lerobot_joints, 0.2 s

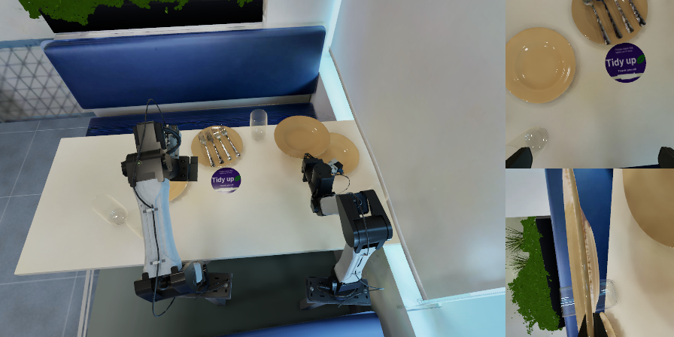R joints 12 105 38 53 4 91, 465 -141 119, 96 14 -25, -25 -3 -97, 2. L joints 14 77 98 -84 7 12, 273 280 320, 48 0 -88, 1 -100 0, 92. Camera -117 46 1003, 51 2 -86, 4 -100 0
{"right_j1.pos": 12.3, "right_j2.pos": 105.3, "right_j3.pos": 37.9, "right_j4.pos": 53.1, "right_j5.pos": 4.0, "right_j6.pos": 91.4, "right_grip.pos": 3, "left_j1.pos": 13.9, "left_j2.pos": 76.5, "left_j3.pos": 98.1, "left_j4.pos": -83.6, "left_j5.pos": 6.7, "left_j6.pos": 11.8, "left_grip.pos": 100}

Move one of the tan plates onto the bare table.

{"right_j1.pos": 12.0, "right_j2.pos": 101.0, "right_j3.pos": 37.4, "right_j4.pos": 45.7, "right_j5.pos": 0.9, "right_j6.pos": 88.3, "right_grip.pos": 0, "left_j1.pos": 13.9, "left_j2.pos": 76.5, "left_j3.pos": 98.1, "left_j4.pos": -83.6, "left_j5.pos": 6.7, "left_j6.pos": 11.8, "left_grip.pos": 100}
